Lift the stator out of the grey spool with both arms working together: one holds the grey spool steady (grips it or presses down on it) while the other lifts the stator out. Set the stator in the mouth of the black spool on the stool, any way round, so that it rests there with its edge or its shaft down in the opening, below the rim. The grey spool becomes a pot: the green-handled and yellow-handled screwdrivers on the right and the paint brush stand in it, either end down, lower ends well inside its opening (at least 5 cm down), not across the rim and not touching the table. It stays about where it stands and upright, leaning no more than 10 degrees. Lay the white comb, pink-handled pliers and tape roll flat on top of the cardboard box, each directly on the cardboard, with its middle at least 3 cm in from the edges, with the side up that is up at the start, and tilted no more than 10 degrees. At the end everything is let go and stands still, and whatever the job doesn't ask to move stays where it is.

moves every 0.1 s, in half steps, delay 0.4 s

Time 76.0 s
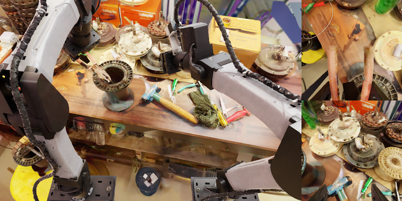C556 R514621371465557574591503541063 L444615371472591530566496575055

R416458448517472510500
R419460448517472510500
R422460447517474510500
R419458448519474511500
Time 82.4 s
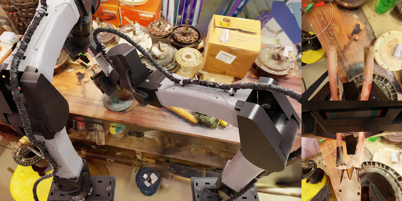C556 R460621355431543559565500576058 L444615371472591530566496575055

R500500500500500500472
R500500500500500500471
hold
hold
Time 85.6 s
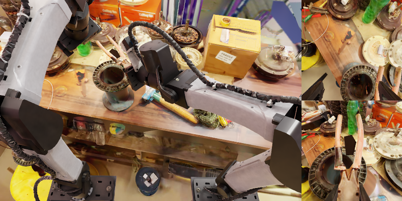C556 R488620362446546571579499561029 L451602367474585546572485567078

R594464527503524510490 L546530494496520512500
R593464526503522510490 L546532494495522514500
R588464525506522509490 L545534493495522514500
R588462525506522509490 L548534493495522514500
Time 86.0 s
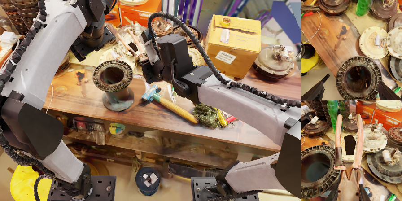C556 R502619368456547576586499550029 L459606366476584548579489560078

R585458526506520509490 L548536493495522514500
R583456526507520508490 L546536494495520514500
R583450529508520509490 L549542494494522515500
R581442532511520508490 L554546495493522517500
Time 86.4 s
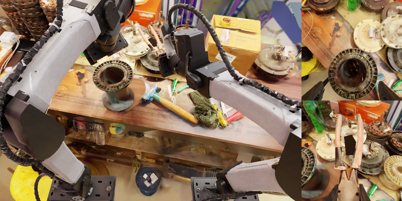C556 R514620372465550579592500540029 L467609366477584550585492552078

R566438529514516508490 L545548496491520516500
R566442531512516507490 L550552497490522517500
R571450532511516506490 L552556496490524520500
R559456528511514506490 L545550496491520518500
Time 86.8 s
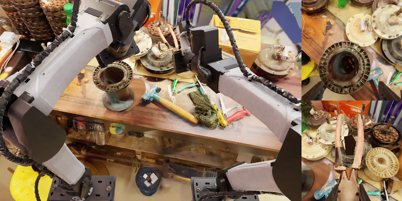C556 R528621377476554581596501528029 L476611364480582553590495543078

R565460530509516504490 L545552496490520517500
R568460533508516503490 L544550498491520518500
R571456535509516502490 L542550496491520518500
R580456536510520503490 L546552494491522518500
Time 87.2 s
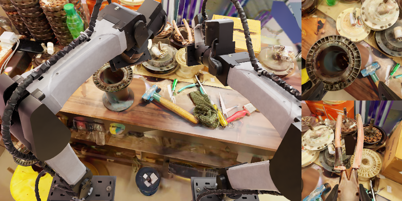C556 R540618381484553583598502517029 L486616363482582554595500532078

R580456536510518500490 L544554495493522517500
R582458538509520502490 L542556494493520517500
R586458538509520502490 L542562494491520518500
R587458537510522500490 L541566495491520518500
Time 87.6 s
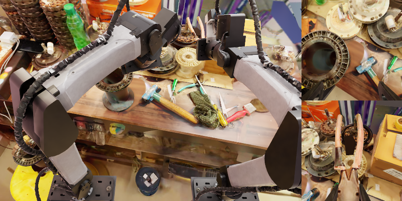C556 R551618386493555583600502507029 L494620363484582555597504523078

R586458536508520499490 L538568496491518518500
R587460537508522499490 L536570494493518517500
R590460536508522499490 L536570494493518517500
R591462535508524499490 L532572494493518517500
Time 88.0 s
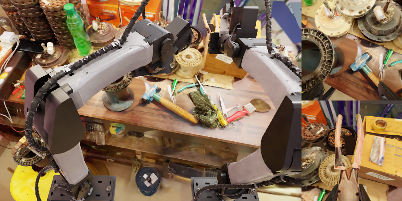C556 R562618391501557582600502497029 L501624362486582555599507515078

R594468534507524498490 L534574495494518518500
R596472536507524498490 L535576493494518518500
R588474532507524498490 L535574493495518516500
R583486536507522498490 L538578493494520518500
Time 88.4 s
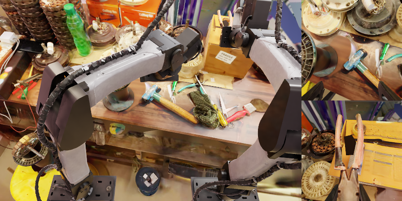C556 R575617397510558581599501487029 L507631362487582555599510507078

R579494541508522499490 L542584494494522518500
R560488534511516498490 L529570494494518515500
R546494529510514500490 L529572491493518517500
R534490525513510499490 L526568492494516515500
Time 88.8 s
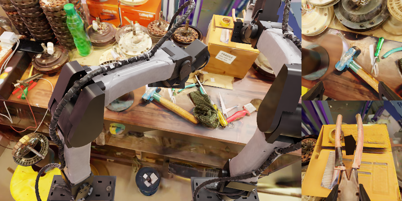C556 R588620403519561577597499476029 L515640361489582556599514498078

R529484529516508499490 L529570491494516515500
R527472525517508497490 L519558491495514514500
R525468521517508497490 L515550493495512514500
R524472515514508498490 L512546494496512512500
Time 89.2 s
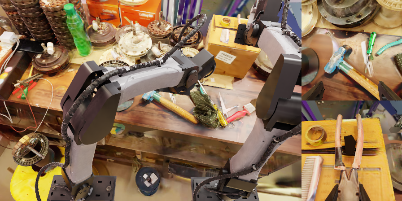C556 R592627406522564573596499473029 L520646361490582556598517492078

R522478514513506499490 L512550491495510514500
R522482514513506499490 L512548491495510514500
R522488511510506500490 L509544492495510514500
R521488508510506500490 L504534495496508512500
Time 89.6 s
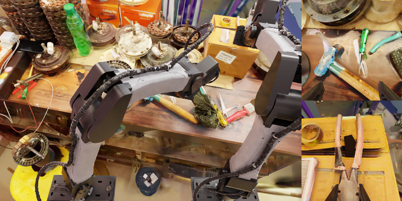C556 R593629407522564574596499472029 L524650361492583556597519487078

R521492505507506500490 L504532495497508510500
R520500503504506501490 L504532495497508510500
R519506501504506501490 L506536495496508512500
R519504501504506501490 L503536492496506512500
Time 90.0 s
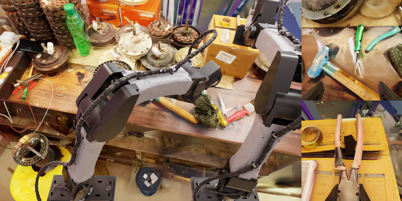C556 R593629408522563575596499472029 L526654360491583555596521484078

R518504499503506502490 L499532494496506512500
R518504499503506502490 L496524495497504510500
R518504499503506502490 L496522495497504510500
R518504499503506502490 L496522495496504509500
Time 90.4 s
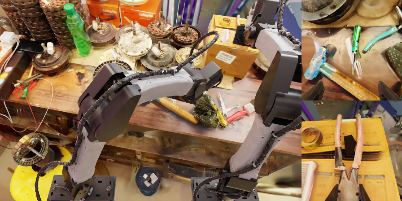C556 R593629409522562575596499472029 L527656360492583555596521482078

R518504499503506502490 L496522495496504509500
R518504499503506502490 L495524494496504509500
R517504497502506501490 L495524494496504509500
R512504497 L495524494496504509500
R505504496 L495524494496504509500
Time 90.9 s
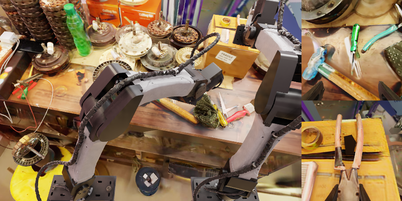C556 R594629409522562575596499472029 L528655360492583556596521482078

R502504497 L495524494496504509500
R502504497 L495524494496504509500
R502504497 L495524494496504509500
R502504497 L495518494497502508500
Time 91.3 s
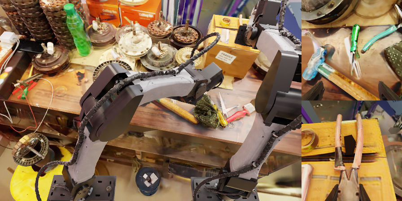C556 R595629409523562575596500470029 L528655360492583556596521482078

R502504497 L494512495
R502504497 L495506496
R501504496 L495506496
R501504496 L495506496
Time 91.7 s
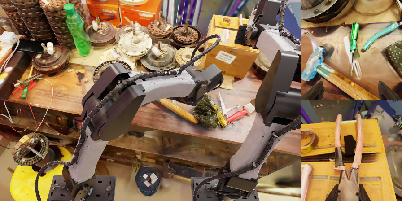C556 R595629409523561575595500470029 L528658360491583555595523480078

R501504496 L494506498
R501504496 L494506498
R501504496 L494506498
R501504496 L495504496
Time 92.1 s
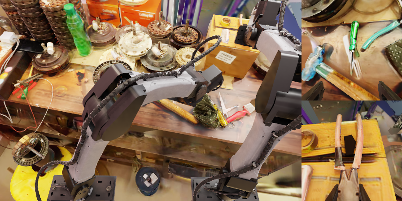C556 R595629409524561576595500470029 L528658360491583555595524480078

R501504496 L495504496
R501504496 L495504496
R501504496 L495504496
R501504496498500499529 L493508500498500503460
R501504496498500499529 L492512504495500504460
R501504496498500499525 L490522510491502506464
R491504496 L490530517488502506484
R489498492498496503500 L491536523486500505492
R487492488496494505500 L490538527484500501500
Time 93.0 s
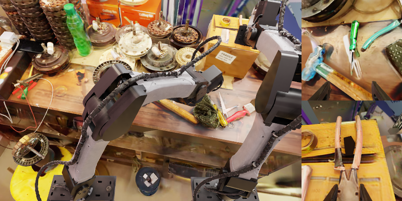C556 R597629409526560575595499468056 L527659360489583554595525480035

R482472474495496504500 L492536521487500498500
R480454460494496505500 L497536515488500496500
R478434442490500510500 L503530510492500494500
R479416435488502513500 L505528506495500494500
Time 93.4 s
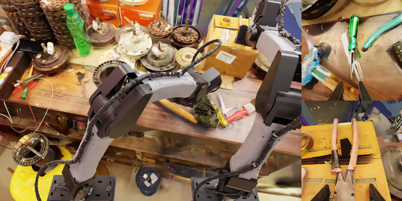C556 R597629409527560575595499467057 L526665362486585550593529478023

R487418431483510520500 L505520506498498493500
R495428426478514526500 L502516507498498493500
R499462417469520532500 L499514504496498495500
R498490409461522536500 L496512502495498496500
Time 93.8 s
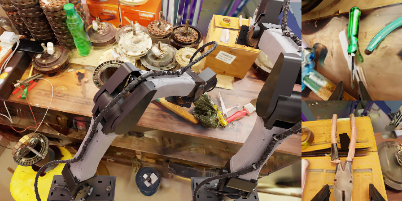C556 R596625403527565571594498466057 L525669363485587548593529476023

R493516408456522540500 L494512501495498496500
R489538410455522541500 L494510501495498496500
R490566413452522544500 L494510501495498496500
R487580413451522546500 L494512501495498496500
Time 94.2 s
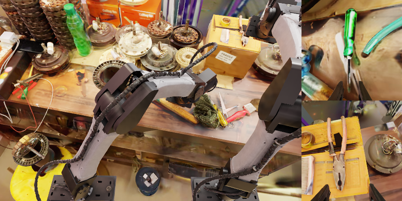C556 R599615395527573562590504456057 L526670364486586549593528477023

R486578418455522544500 L494510501495498496500
R483572423461522543500 L494512501495498496500
R481568429465520541500 L494510501495498496500
R479572430465520541500 L494510501495498496500
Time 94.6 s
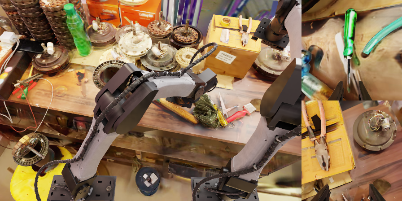C556 R602622382523589540581506441057 L526670364486586549593528477023

R479582430462520542500 L494510501495498496500
R478586429461520543500 L494510501495498496500
R478584429462522542500 L493512500495498496500
R478578429464522543500 L494510501
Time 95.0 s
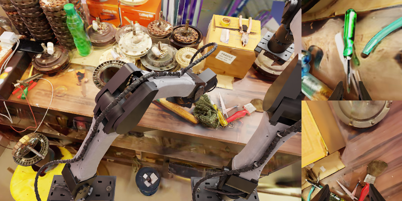C556 R604629375515595525573506432057 L526670364486586549593528477023

R473552445472516534500 L497506500
R472546450475514534500
R470542453476512532500
R471542451476512532500
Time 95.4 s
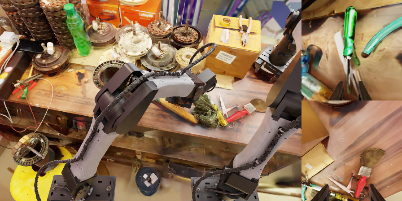C556 R606642366504600508564504423057 L525671364486587547593527477023

R471534459479510529500
R468528462481510529500
R468522466484508525500
R466522465484508525500
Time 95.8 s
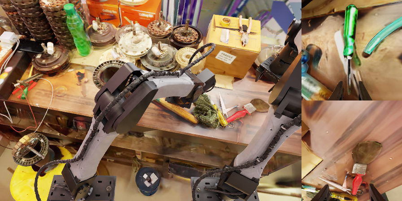C556 R608649361497600499558501418057 L526671364487587547593527477023

R468520466484508525500
R468518469484508525500
R469514472485506524500
R467512471485506524500
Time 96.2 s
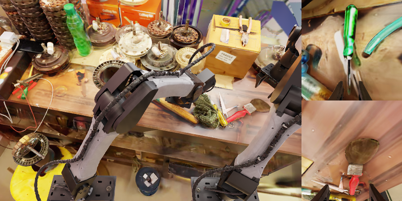C556 R608653358492600494554500416057 L526671364487587547593527477023

R467512471485506524500
R467510471485506524500
R466508472486506522500
R465504474488504523500
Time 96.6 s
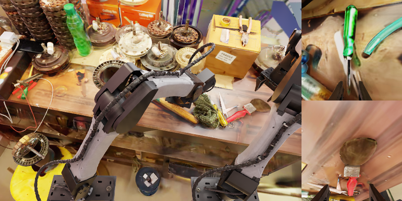C556 R609655357490599492553498415057 L526671364487587547594527477023

R464500478489504522500
R465500480490504520500
R465500480490504520500
R465500480490504520500
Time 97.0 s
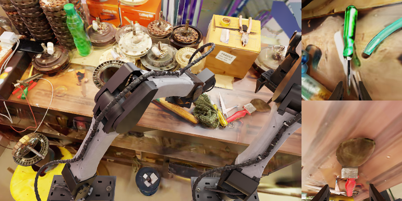C556 R609656356489599490552498414057 L526671364487587547594526477023

R465500480490502520500
R465500480490502520500
R465500480490502520500
R465500480490502520500
R465500480490502520500
R469500482490502517500
R476498485492502514500
R486496489494502508500
R490494493
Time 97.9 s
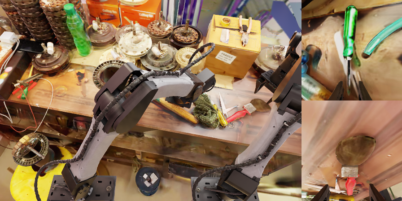C556 R607657355485598489551498414057 L526671364487587547594526477023

R494494495
R495494496
R495494496
R495494496
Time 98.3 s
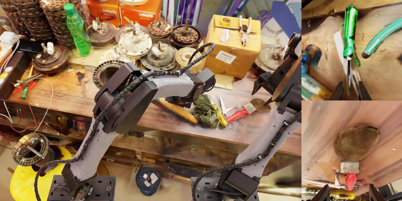C556 R605657354481597487551498414057 L526671364487587547594526477023

R495494496
R495494496
R495494496
R495494496
R495494496
R497494498
R498494499
R500496500
R500496503
R502496504
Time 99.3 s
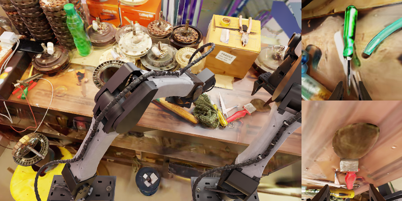C556 R604657353479597485550498414057 L526671364487587547594526477023

R502496504 L498500499497500500477
R502496504 L498500499497500500477
R502496504 L498500499499500502493
R502496504 L501504496
